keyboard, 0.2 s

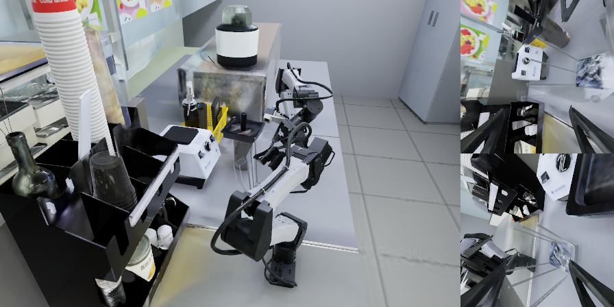R 153 585 982, -75 43 -50, 1 77 64, 92. L 106 573 818, -58 38 72, 52 85 -3, 91. Camera 777, 0 54 84, 100 0 0

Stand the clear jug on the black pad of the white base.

R> f5 s1 k2 e2 l2 L> d3 f20 w2 k1 e1 j3
